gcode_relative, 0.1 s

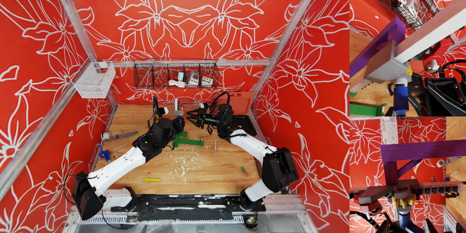R 359 -9 307, 28 96 -4, -5 -3 -100, 37. L 321 39 316, 84 -47 -27, -14 -67 72, 28. Camera -138 59 881, 65 1 -76, 0 -100 -1

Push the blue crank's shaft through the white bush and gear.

T1 G91 G1 X0.0 Y0.0 Z0.0 A0.0 B0.0 C0.0 S36.0
T2 G91 G1 X-1.7 Y0.5 Z-1.3
